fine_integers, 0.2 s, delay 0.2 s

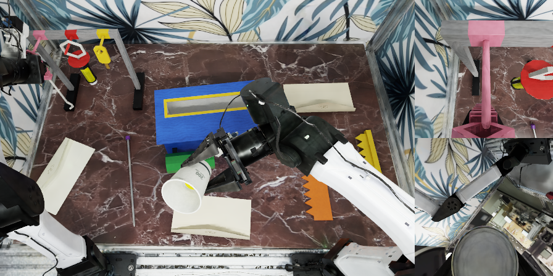R 156 33 335, -41 88 -24, -65 -47 -60, 59. L 469 446 246, 62 1 -78, 1 -100 0, 22. Camera 3 1 867, 40 2 -92, 0 -100 -2
15577,3327,33524,-18638,4465,9364,5856,46920,44554,24612,-29573,-136,-10380,2164

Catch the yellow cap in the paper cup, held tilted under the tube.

15578,3326,33524,-18633,4455,9353,4794,47793,44468,24405,-29590,-170,-10372,0
